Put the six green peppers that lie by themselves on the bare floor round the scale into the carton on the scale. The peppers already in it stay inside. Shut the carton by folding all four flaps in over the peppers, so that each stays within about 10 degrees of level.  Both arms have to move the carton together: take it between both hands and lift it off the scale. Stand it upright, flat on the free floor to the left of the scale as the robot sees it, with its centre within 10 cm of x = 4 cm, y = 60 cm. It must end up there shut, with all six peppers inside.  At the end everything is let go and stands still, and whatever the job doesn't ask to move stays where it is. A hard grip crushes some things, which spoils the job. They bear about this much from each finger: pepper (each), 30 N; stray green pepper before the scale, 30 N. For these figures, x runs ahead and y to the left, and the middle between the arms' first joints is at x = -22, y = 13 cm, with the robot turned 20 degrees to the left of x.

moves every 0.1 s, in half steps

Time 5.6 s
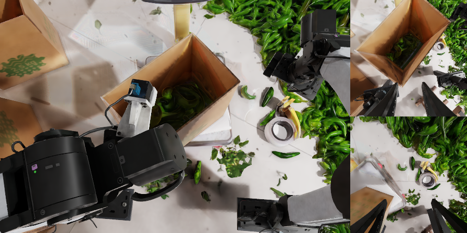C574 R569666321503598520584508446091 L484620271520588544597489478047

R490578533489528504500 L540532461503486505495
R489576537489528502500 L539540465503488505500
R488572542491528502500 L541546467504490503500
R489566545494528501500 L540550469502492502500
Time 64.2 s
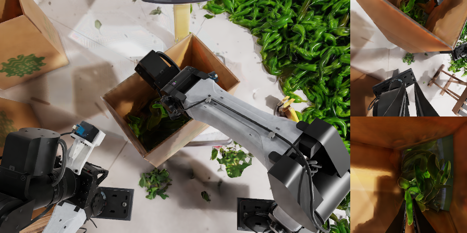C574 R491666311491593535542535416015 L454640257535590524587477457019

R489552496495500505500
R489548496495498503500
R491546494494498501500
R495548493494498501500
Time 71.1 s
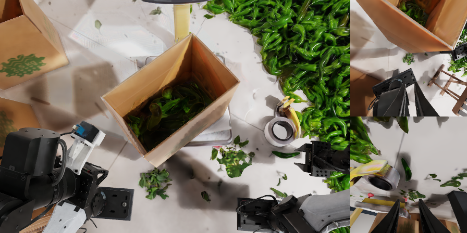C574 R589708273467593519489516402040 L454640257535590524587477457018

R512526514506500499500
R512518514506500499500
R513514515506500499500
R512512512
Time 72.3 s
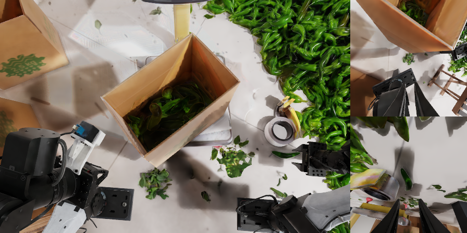C574 R591715274468593520490518402040 L454640257535590524587477457018

R501494506
R501496504
R498496502
R496498499
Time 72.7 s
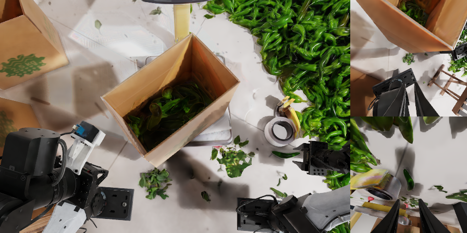C574 R592715275468592522489520403040 L454640257535590524587477457018

R494498497
R496498497
hold
hold
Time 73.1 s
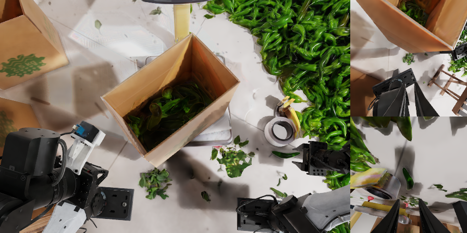C574 R591715275467592522489519402040 L454640257535590524587477457018

hold
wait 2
R502510502493492497500
R504522503485482491500
R501540504483480491500
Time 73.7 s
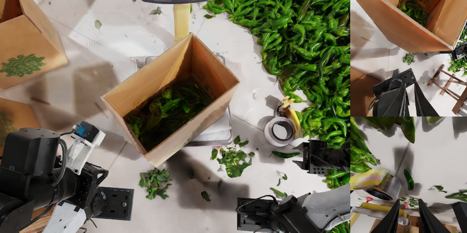C574 R592716276468593519493517402040 L454640257535590524587477457018

R492556500483480491500
R489556494487488493500
R494550497493494493500
R503538505498498491500
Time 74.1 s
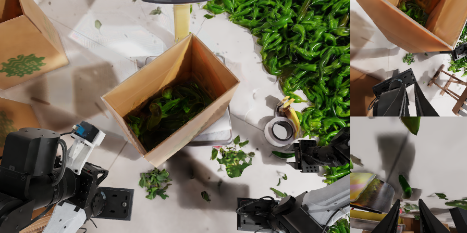C574 R588723275466594511500512401040 L454640257535590524587477457018

R507532507500500492500
R505528507500500492495
R505526505497502493495
R506522503497502493493
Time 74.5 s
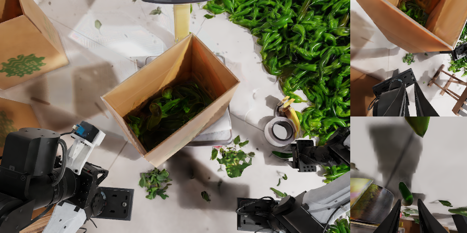C574 R588726276467594511501512401035 L454640257535590524587477457018

R506518501497502495493
R504516501497502495493
R504514499497502495493
R504512499497502495493
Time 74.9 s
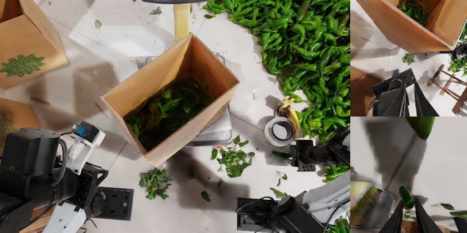C574 R588728276468594512501513401025 L454640257535590524587477457018

R502510498497500495493
R503510496497500495493
R503510496496500497493
R501508496496502497493
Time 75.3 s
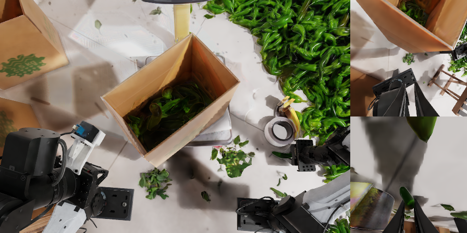C574 R589728277468594512501513401020 L454640257535590524587477457018

R500508498496502497495
R505476497496500497495
R509442494499500496507
R500400498501496494500
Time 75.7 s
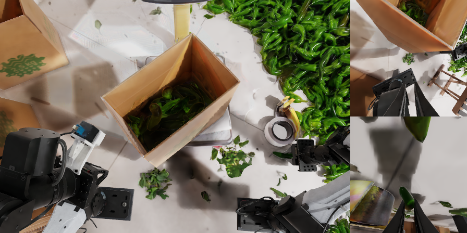C574 R589724276470595511501512401019 L454640257535590524587477457018

R489368502505496493500
R465358504505494495500
R441362499503492496500
R425372496500492500500
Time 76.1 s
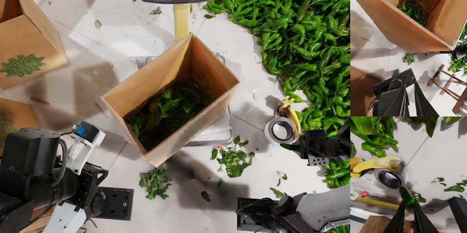C574 R587702281477596517508520402019 L454640257535590524587477457018

R422380493498494500500
R424386492498496500500
R425390490498498500500
R429388491498500498500
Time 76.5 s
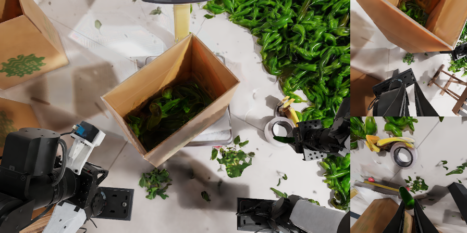C574 R575684283479596520515523404019 L454640257535590524587477457018

R434382496501500496500
R438374503503500493500
R440370503504500491500
R443376499502502490500
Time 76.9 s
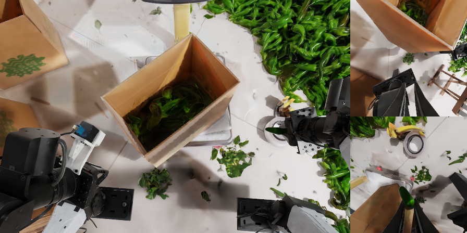C574 R564665287482595524522528406019 L454640257535590524587477457018

R445380498502502490500
R447386498502504488500
R449386501502502488500
R448388504505502487500
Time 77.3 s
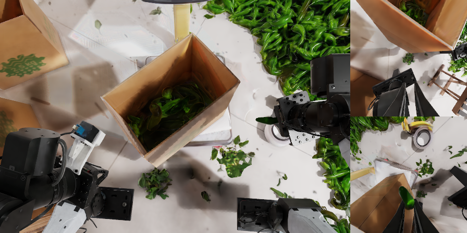C574 R553646289485596526528529409019 L454640257535590524587477457018

R449390509505504485500
R445402512505504483500
R442408517505504483500
R437418523506502481500
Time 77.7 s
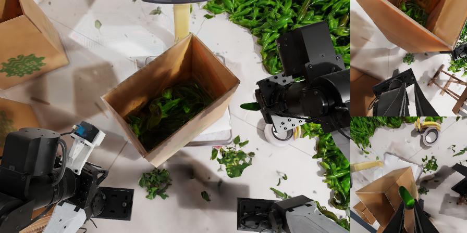C574 R540630293490595528536530412019 L454640257535590524587477457018

R433424530508502479500
R448448527508504481500
R470466519507506485500
R492478511505508487500
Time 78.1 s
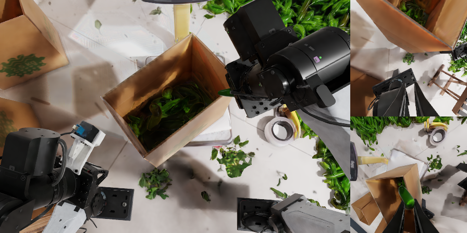C574 R528624298496595530540529413019 L454640257535590524587477457018

R496480509506506489500
R494480509508504491500
R496480509507502493500
R496480509507502495500
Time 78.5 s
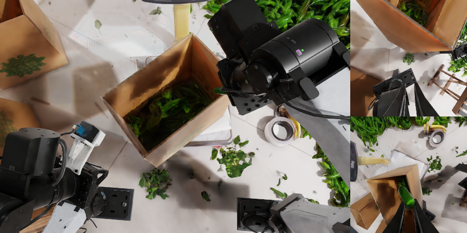C574 R525623299499595530541528413019 L454640257535590524587477457018

R496480511507502495500
R494480509507502495500
R497482507507502495500
R503482507507502497500
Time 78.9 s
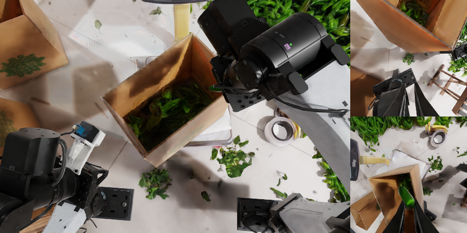C574 R523622301500595531542528414019 L454640257535590524587477457018

R507484503507502497500
R509484504507502497500
R509484504507502497500
R507484503506502499500
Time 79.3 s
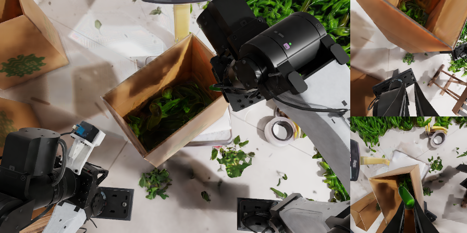C574 R523622301501595531542528414019 L454640257535590524587477457018

R506486501506502499500
R506490501
R504492499
R502492498
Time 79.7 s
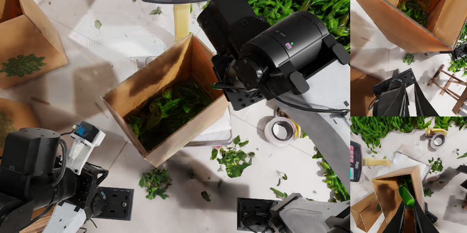C574 R524621301503594533541529414019 L454640257535590524587477457018

R500494498
R500494498
R500494498
hold
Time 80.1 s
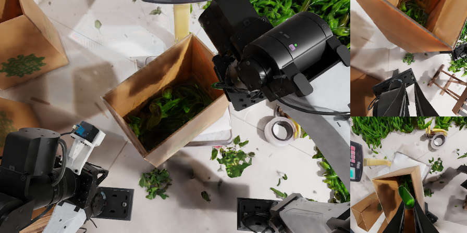C574 R524620301502594534541530414019 L454640257535590524587477457018

hold
hold
hold
hold
R475512514501496496500
